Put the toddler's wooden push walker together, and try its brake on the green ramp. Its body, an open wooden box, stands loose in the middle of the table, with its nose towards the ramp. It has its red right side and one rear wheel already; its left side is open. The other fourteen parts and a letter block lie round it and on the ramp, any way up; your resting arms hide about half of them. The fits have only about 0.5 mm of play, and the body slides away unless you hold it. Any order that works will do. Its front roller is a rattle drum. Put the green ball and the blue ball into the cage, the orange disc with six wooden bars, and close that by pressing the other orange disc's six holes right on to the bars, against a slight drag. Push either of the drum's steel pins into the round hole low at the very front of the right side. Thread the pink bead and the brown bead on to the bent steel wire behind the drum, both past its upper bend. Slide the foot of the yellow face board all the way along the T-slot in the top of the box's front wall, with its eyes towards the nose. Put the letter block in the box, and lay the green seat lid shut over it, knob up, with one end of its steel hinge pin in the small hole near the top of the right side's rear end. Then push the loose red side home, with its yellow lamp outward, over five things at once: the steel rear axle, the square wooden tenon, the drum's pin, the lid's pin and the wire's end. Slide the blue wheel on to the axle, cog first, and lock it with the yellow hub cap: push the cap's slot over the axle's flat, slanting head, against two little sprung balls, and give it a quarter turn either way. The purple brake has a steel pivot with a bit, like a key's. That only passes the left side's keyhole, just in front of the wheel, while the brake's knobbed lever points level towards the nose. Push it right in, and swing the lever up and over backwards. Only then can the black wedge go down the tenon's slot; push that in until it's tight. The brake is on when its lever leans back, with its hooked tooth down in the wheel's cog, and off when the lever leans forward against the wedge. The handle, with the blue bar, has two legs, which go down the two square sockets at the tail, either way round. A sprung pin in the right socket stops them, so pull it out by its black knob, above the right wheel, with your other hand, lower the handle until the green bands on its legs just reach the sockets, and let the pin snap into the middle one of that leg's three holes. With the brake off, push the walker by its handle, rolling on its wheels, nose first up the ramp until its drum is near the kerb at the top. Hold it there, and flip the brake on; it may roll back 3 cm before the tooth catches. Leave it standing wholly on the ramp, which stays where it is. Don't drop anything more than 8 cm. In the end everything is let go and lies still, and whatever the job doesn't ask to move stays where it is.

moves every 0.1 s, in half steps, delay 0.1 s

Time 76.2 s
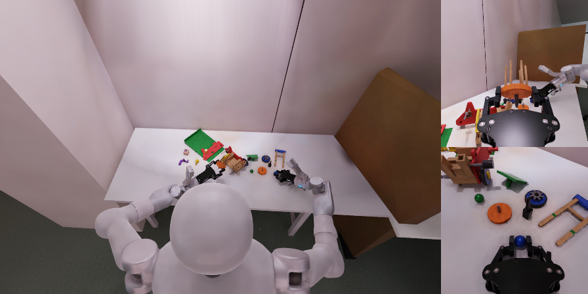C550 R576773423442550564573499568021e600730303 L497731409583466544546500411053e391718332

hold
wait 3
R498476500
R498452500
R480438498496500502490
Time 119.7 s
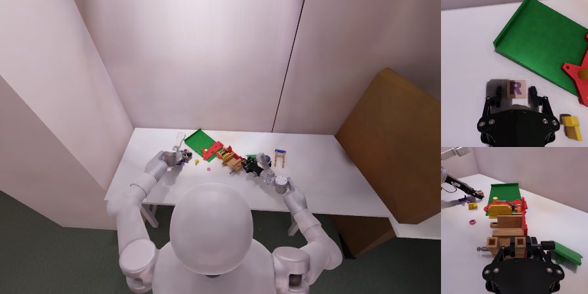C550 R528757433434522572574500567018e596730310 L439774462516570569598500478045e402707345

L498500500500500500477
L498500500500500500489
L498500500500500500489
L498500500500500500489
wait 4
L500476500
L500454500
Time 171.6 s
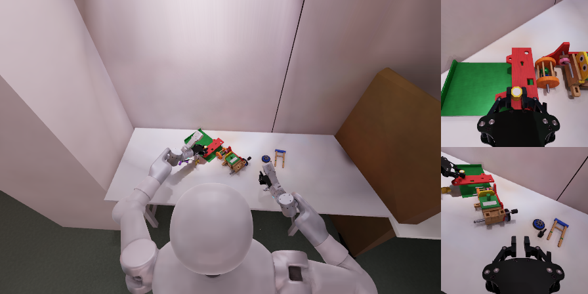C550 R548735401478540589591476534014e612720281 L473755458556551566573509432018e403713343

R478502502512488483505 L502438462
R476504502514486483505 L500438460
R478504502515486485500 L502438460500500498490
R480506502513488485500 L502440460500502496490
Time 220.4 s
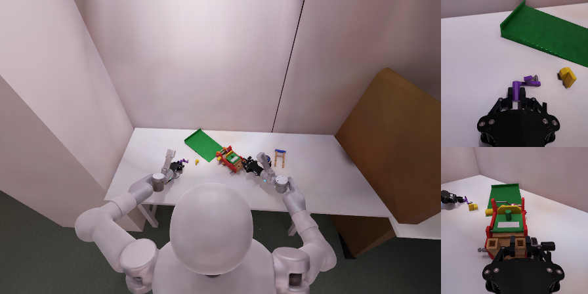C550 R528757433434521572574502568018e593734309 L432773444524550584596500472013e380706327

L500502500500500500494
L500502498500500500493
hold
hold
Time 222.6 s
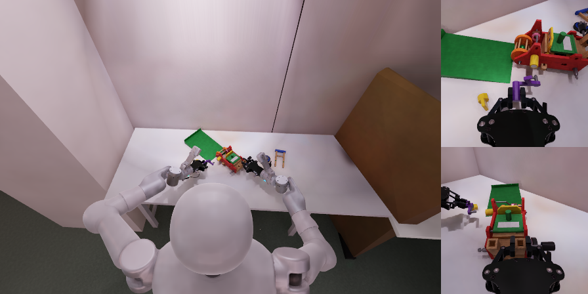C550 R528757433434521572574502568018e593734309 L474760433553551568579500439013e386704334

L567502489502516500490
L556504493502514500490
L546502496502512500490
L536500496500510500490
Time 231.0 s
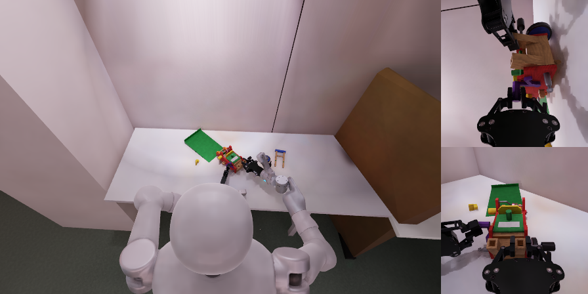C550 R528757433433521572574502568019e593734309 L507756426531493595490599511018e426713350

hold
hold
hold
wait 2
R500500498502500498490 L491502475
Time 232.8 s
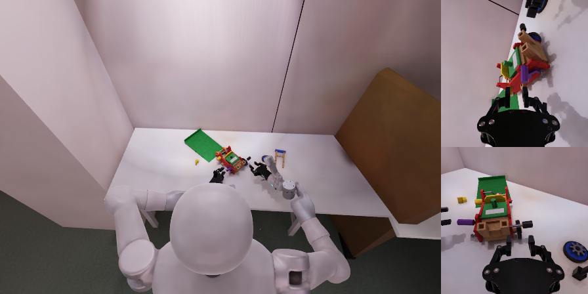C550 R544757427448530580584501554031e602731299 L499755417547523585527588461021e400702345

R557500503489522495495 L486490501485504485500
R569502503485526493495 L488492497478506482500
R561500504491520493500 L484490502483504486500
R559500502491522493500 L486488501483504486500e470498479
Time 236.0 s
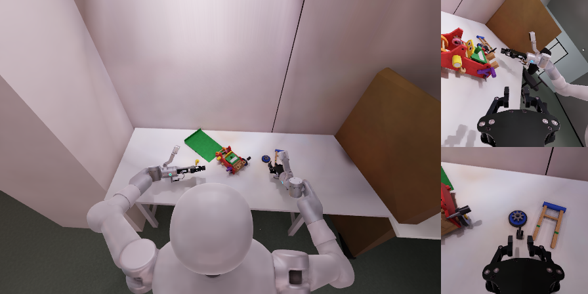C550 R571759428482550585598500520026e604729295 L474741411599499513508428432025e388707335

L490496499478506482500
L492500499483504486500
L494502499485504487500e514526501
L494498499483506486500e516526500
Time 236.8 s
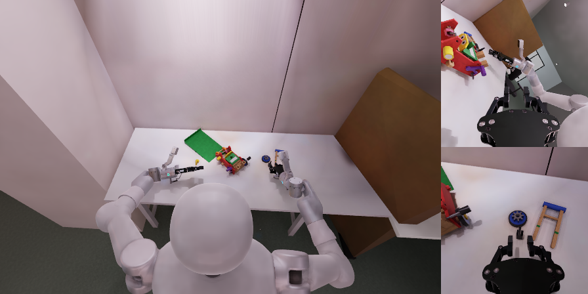C550 R571759428482550585598500520026e603730296 L471739411598485509493416446025e392712336

hold
R498502502500506500500
R496502504500514500500
R488506505498514502500
R486506505498514502500
R489510515500510500500
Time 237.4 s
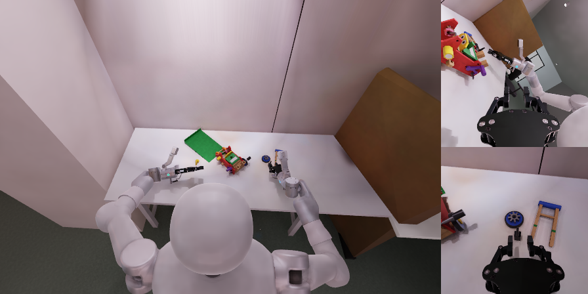C550 R571759429491550586599499511026e601733297 L471740411598485510493416446025e392712336

R486512523500504502500
R492514523500504500500
R494510521
R494510517
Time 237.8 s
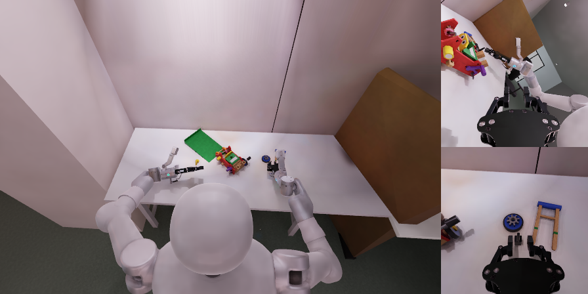C550 R570762433495550587600499506026e597735300 L471740411598485510493416446025e392712336

R495508515
R495508513
R495504509
R495506509
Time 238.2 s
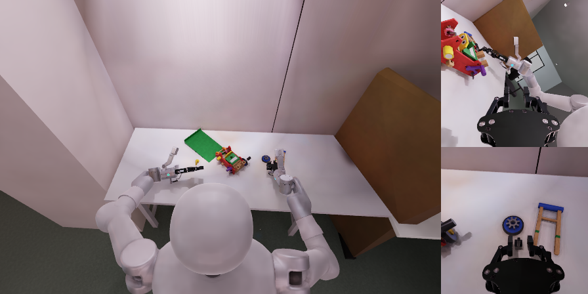C550 R570763436495550587600499506026e595735303 L471740411598485510493416446025e392712336

R495506513
R495506509
R496500502
R496500500
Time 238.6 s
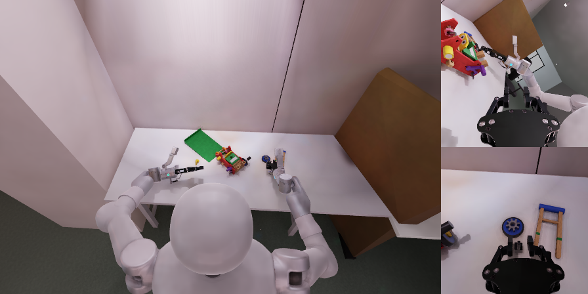C550 R570764438495550587600499506026e594735304 L471740411598485510493416446025e392712336

R496500500498498502475
R496500500498498502475
R498500498500500500486
hold
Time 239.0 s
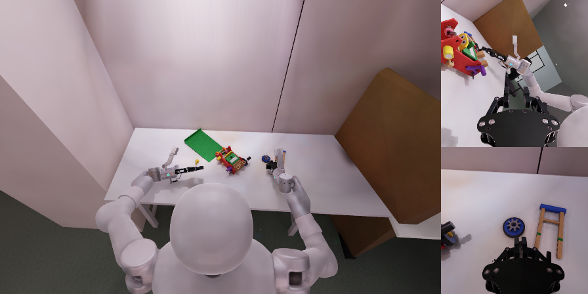C550 R570764438495550586600500506005e594735304 L471740411598485510493416446025e392712336

hold
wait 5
R498476500 L530496503500500500507
R498452500 L561492506500500500507
R502456504 L550490501500502500505
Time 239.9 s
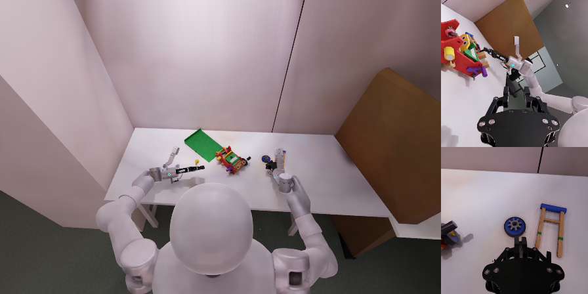C550 R569762437495551586600500506005e595735304 L474740412598486511494416447029e393713337

R494468499511494493497 L546490500
R481476492517488486497 L555488507
R471480487520484482497 L544488502e517514504
R468484485524482480497 L516492498e508514499
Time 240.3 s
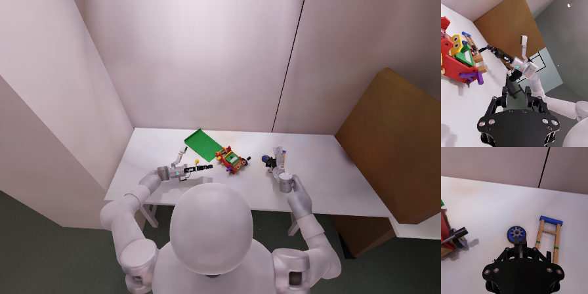C550 R567754437493542590599493511005e597734302 L484738412599487510494416447032e395713338

R468488481524480478497
R468492481524482478497
R466490481524482480497
R462492482524480480497
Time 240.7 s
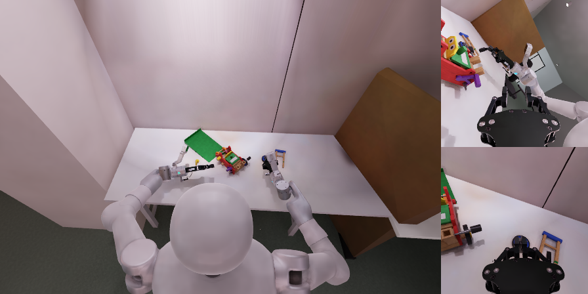C550 R560750434486526595594474521005e601732298 L485737412599486510493416447032e396715338

R464490481524482480497
R466492481524482480497
R464490481524482480497
R466492483524482478497
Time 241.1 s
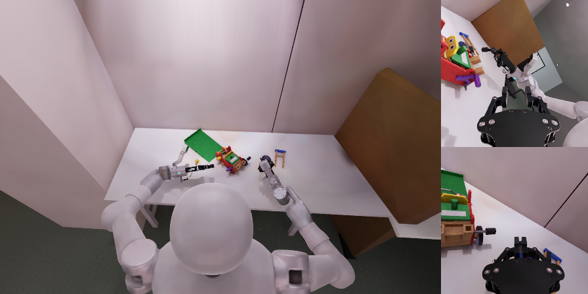C550 R552746431475511596586456527005e603731295 L485738412599486510493416447032e396715338

R464492483524482480497
R466492483524482480497
R466490483526482479497
R466490485526484479497 Le504510498
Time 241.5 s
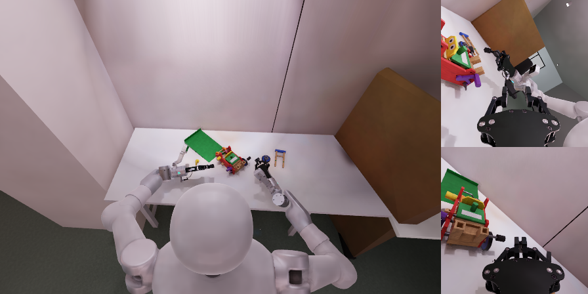C550 R544744427463497593574438528005e603730295 L485738412599486510493416447032e396715338

R464492485524484480497 Le504512496
R462490484526482479497
R462490484526482479497
R462492486524482480497
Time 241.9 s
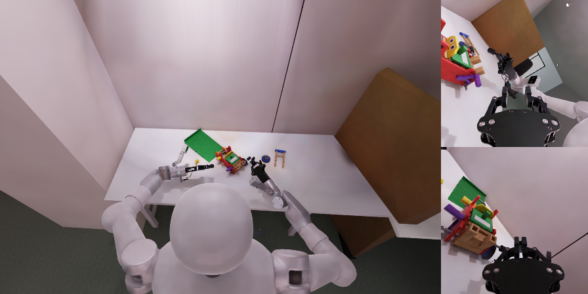C550 R536742423450487586559423523005e603730297 L485738412599486510493416447032e396716337

R462492486524482480497
R464492485526482481497
R462492486526482481497
R462492486526482479497
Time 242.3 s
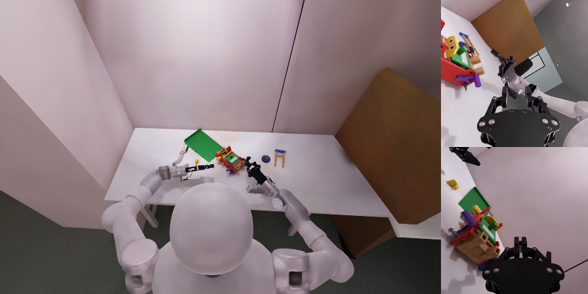C550 R528740419436480575544411514005e601730300 L485737412599486510493416446032e396716337

R462492486526482479497
R464494485526482481497
R462494486526482481497
R462494486526484479497
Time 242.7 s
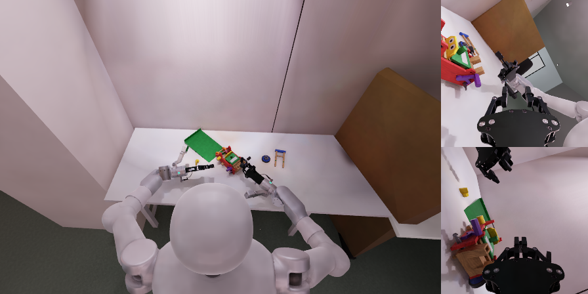C550 R521739415424478561529404501005e599730305 L485738412599486510493416447032e396716337

R462494486526482479497
R464494485524482482497
R465494487526482481497
R462496486526482479497 Le504510498
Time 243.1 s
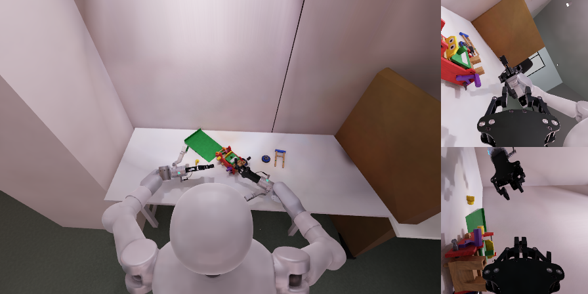C550 R513739412414480546515402486005e597729310 L485738412599486510493416447032e396716337

R465496487526482479497 Le504512498
R465496487526482479497
R465498487526482479497
R469498487524482482497
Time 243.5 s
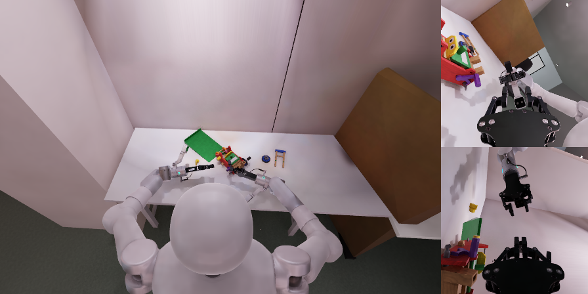C550 R506739408406487531503405468005e595727316 L485738412599486510493416447032e396717337

R479498494515488488497
R483498496511492491497e489498513
R483500492513490491497e489498513
R483496494513490493497
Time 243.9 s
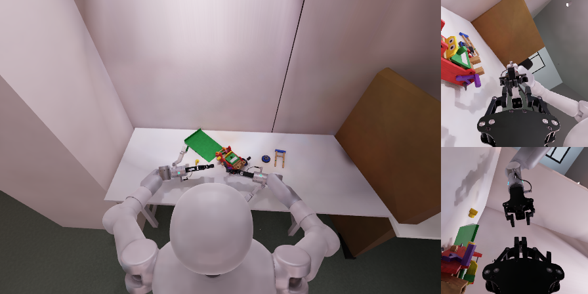C550 R501740406403493521497410457005e593725320 L485737412599486510493416446032e396717337

R485500495511492491497
R492500499508496495497
R492498499508496495497
R487502495509494493497
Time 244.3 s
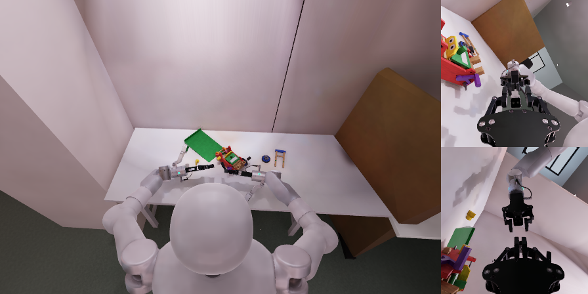C550 R499740405401497516495413451005e592724322 L485738412599486510493416447032e396718336

R485498495511492493497
R492500497506496495497
R496498500
hold
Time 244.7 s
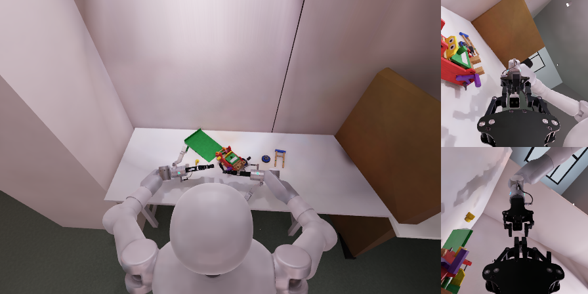C550 R497740404401500513493416446005e591723324 L485738412599486510493416447032e396718337

hold
hold
L516498502
L530496503
L532492501
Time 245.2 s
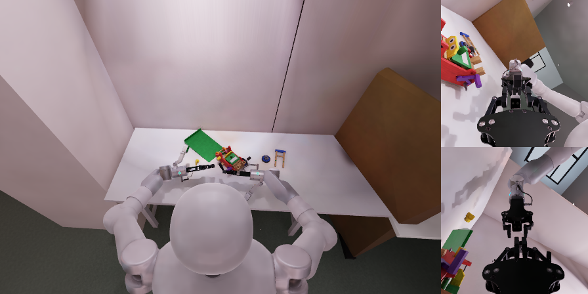C550 R497740404401500513493416446005e591723324 L487738412599487510494416447032e397718337

L520492500
L516492500
L516494502
L518494500
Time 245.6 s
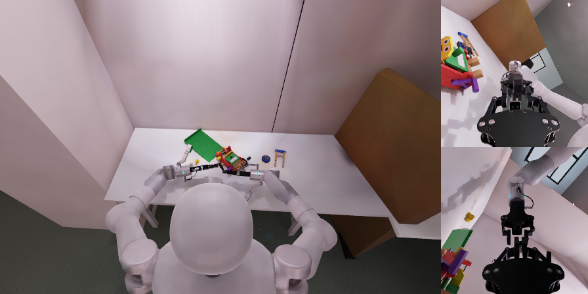C550 R497740404401500513493416446005e591723324 L492737412599486510494415447032e399718338

L516494502
L510494501
L510494501
L512492503
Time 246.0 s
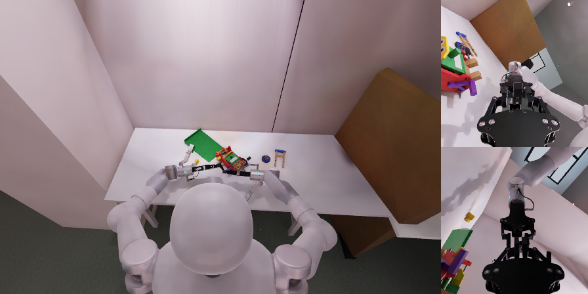C550 R497740404401500513493416446005e591723324 L494737413599486510494415447032e400719338

L510492501
L504494502
L500496502502502500474
L498496502502502500474
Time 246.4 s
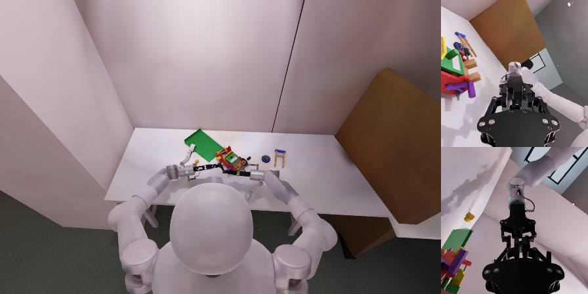C550 R497740404401500513493416446005e591723324 L496736413599486509493416447027e400719339

L498496502500500500484
L498500502500498500492
L498500502500500500492
L498500502500500500492
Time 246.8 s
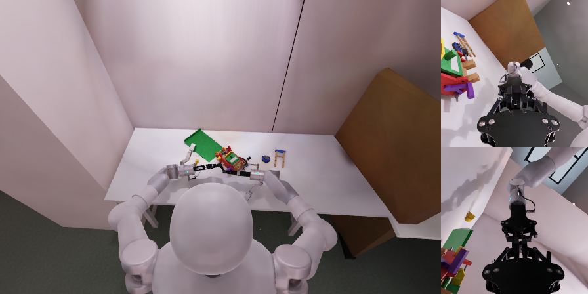C550 R497740404401500513493416446005e591723324 L496736413599486509493416447016e401719339

hold
hold
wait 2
R500500500500500500514
R500500500500500500509
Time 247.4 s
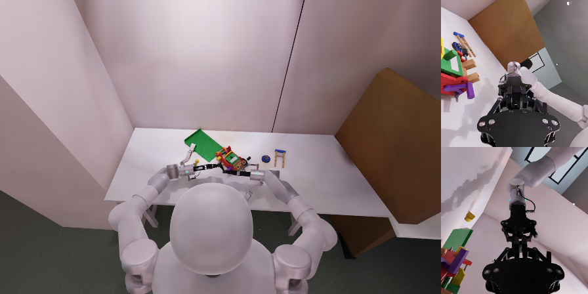C550 R497740404401500513493416446006e591723324 L496736413599486509493416447016e401719339

R500500500500500500506
L502498498
L502498498
L502498498
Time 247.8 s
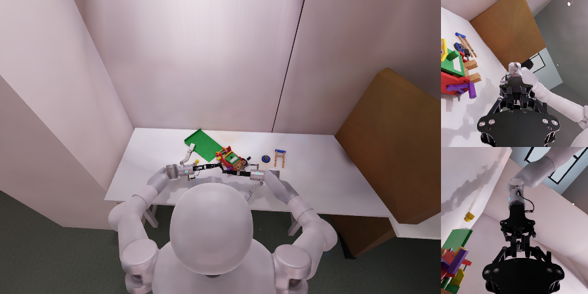C550 R497740404401500513493416446013e592722323 L495736413599486509493416447016e401718339

R518500498 L502498498
R530500497
R536502498
R524502498
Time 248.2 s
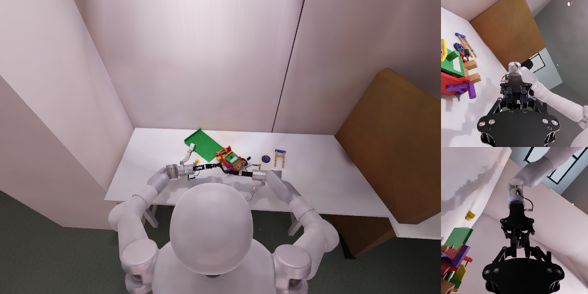C550 R500740404401500513493416446013e593722323 L495736413599486509493416447016e401718339

R520502498
R518502498
R518502498
R516502500
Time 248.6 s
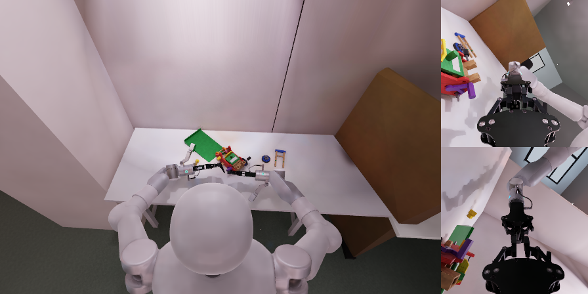C550 R504740403401500513493416446013e595721322 L495736413599486509493416447016e401718339

R518502500
R518502498
R514500501
R506500501
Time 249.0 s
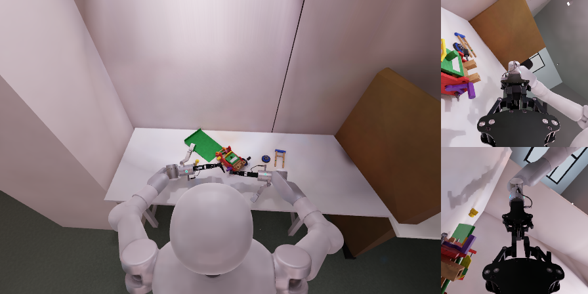C550 R507740403401500513493416446013e596721321 L495736413599486509493416447016e401718339

hold
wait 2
R504502504492502505500 L501506506507496507490
R509504507483506508500 L501510512515490513490
R511508509473508513500 L500512520522486518490
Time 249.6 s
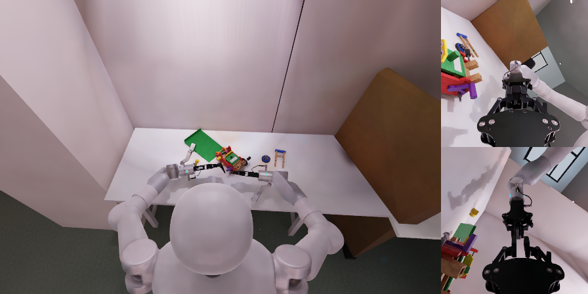C550 R508740404401499514494414450013e596721320 L496737414599489510497417444016e400718339

R513508511467510515500 L498514524522484522490
R513510513467512515505 L499514526524484522490
R513510511467510515505 L499514526526484522490
R513510511467510515506 L499516526524484522490
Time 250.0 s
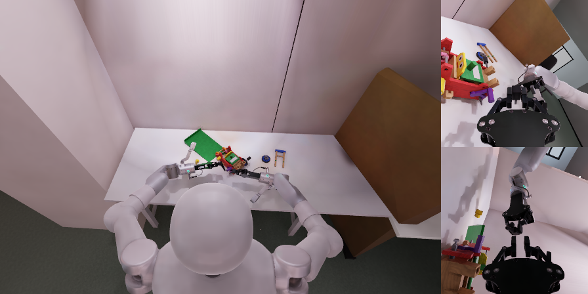C550 R511741406403492522501404471016e596724318 L497740419598502521516429431016e397716338

R515510513467512515500 L499516526524484522490
R513510511467510515500 L499518528524484524490
R515512511467510515500 L501516526524484522490
R515510513467510515500 L501516526524484522490
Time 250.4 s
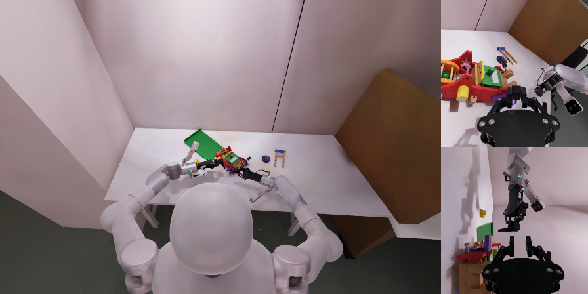C550 R513743409406488532511401494020e596726315 L497744424593513533535447423016e395715337

R517512510467510513500 L499518526524484522490
R517510512467510513506 L499516526524484522490
R517512512469510515506 L501516526524484522490
R515514511469510515506 L500516524524484522490
